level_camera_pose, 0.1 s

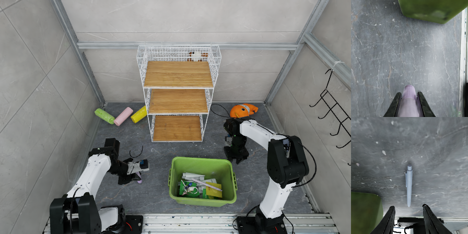R 287 818 389, 2 96 -28, 100 1 9, 38. L -172 787 309, 53 85 4, 10 -2 -99, 21. Camera 883, 0 76 65, 100 0 0
R572704347502596472600501509038 L457697327553585504510498401021

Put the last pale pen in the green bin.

R572707348501596472600501508039 L458695327553585504512497401000
